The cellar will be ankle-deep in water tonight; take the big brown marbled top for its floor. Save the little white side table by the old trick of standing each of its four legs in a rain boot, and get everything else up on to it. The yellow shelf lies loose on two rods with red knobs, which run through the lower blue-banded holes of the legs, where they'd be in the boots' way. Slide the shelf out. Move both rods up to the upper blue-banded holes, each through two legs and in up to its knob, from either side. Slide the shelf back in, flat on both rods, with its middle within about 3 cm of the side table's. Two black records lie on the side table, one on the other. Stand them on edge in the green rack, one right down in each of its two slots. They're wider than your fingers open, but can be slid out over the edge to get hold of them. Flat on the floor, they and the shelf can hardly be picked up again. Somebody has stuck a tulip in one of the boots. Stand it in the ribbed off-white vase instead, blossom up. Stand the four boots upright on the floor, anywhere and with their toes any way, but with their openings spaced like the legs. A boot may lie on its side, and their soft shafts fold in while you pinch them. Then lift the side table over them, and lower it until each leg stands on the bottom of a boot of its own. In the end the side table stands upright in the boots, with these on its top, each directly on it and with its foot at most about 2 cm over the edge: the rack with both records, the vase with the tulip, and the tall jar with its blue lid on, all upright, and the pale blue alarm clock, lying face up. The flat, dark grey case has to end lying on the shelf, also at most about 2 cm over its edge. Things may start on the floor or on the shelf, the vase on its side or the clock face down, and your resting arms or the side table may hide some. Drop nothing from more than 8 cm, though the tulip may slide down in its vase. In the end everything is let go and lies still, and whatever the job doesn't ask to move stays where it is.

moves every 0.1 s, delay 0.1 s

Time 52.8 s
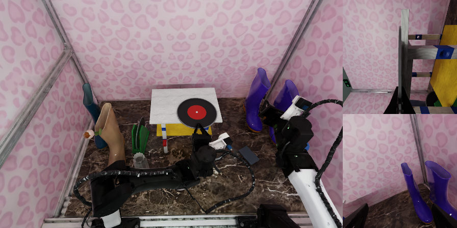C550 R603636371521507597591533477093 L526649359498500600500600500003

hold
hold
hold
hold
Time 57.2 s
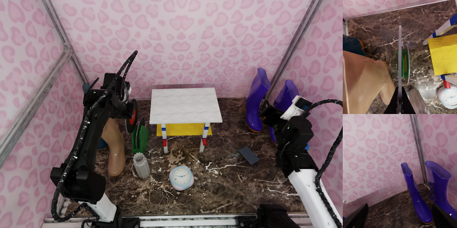C550 R603636371521507597591533477093 L451654378506587548599501485003

L499494496
L499495496
L500496497
L500497498
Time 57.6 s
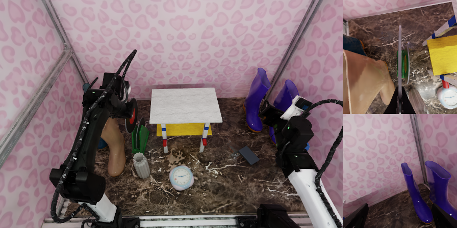C550 R603636371521507597591533477093 L451653377507587549599501486003

hold
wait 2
L500506502501500500498
L500512503502499500498
L500519503
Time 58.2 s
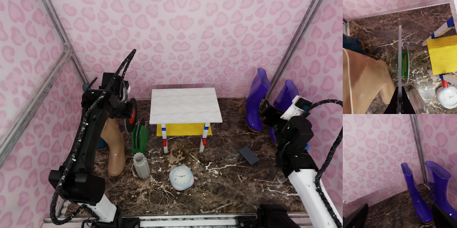C550 R603636371521507597591533477093 L451652377507586550599500486003

L500522504
L500521506
L500520507
L500519508503500500497
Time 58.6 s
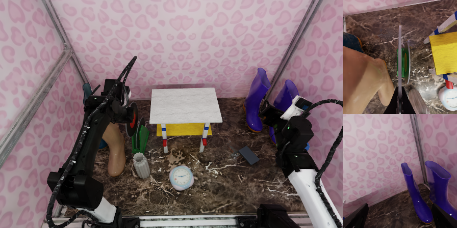C550 R603636371521507597591533477093 L451659376506587549599500487003

L501519509504500500497
L500525510505500500497
L500532511505500500498
L500540509504500500498
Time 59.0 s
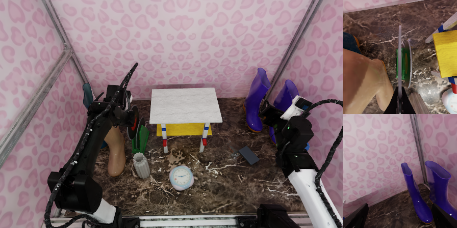C550 R603636371521507597591533477093 L451666376507587550599500487003

L501543509503500500497
L501536507
L500528506503500499497
L500518506503501498497
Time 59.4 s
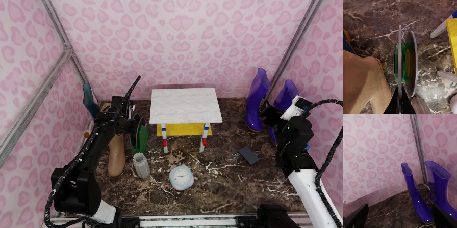C550 R603636371521507597591533477093 L451680376506588548599500487003

L500514506503501497497
L499515504502501497497
L499518501500500497498
L499514500
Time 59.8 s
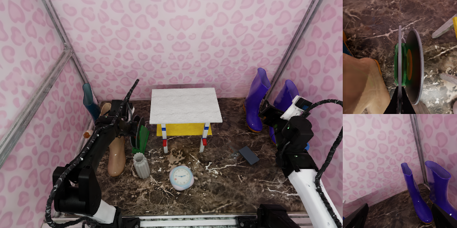C550 R603636371521507597591533477093 L450684376508587549599498487003

L500509501
L501506502
L501507501
L501507500
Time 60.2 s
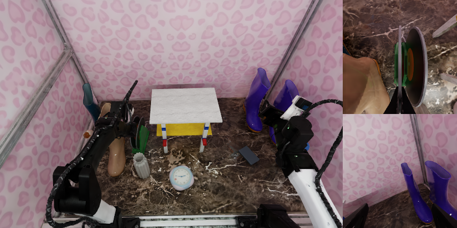C550 R603636371521507597591533477093 L450686376509587549599496488003

L501507500
L500504500
L500502501
hold
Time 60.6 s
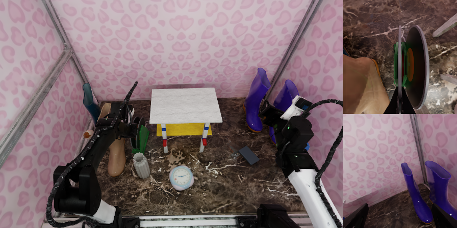C550 R603636371521507597591533477093 L450687376510587549599496487003

hold
L500502499
L500502499
L500502499
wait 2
R487511502499493510495 L500501500500501500514
R473521504497486520495 L500501500500501500513
R460534505495480529490 L500501500500500501510
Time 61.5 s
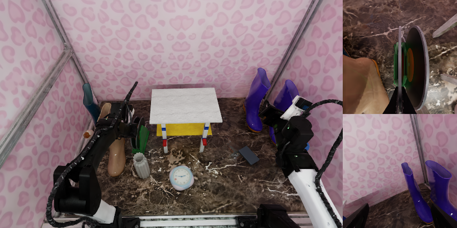C550 R602636371520508598591537479090 L450687377510586549599496487010

R452543506493476533492 L500502498
R447545506493474535489 L498494489497500501500
R446541506494473535493 L497485480496500501500
R446536506496473536489 L497471475499501500500
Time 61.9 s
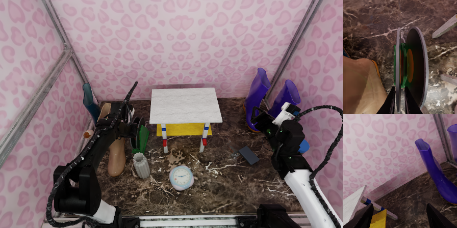C550 R590649373496517598579561493076 L450687376510587549599496487015

R446531505497473536493 L497456475504500500500
R446528504498473535489 L498441473513501499500
R447525504499473534493 L501436470518501498500
R452522502500475532491 L502435465520501498500
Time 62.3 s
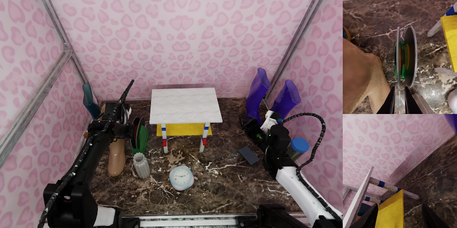C550 R576664375467519593554584502063 L449674369511583555599497486015

R456517501501477529495 L502441462519501498500
R460511499502479526492 L503446461517502498500
R463506498503481525495 L503449462517502498500
R466506497503482523493 L505448463517502498500
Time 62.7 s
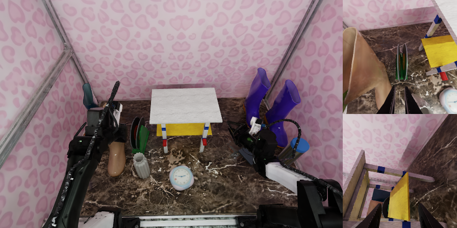C550 R565677377446513583528596503053 L449652358512566574599498485015

R468507496503483522500 L505445465518502498500
R471516497500485519494 L504442467519501498500
R474524497496487516500 L503440469519500497500
R482514495498490511500 L502450474516500497500
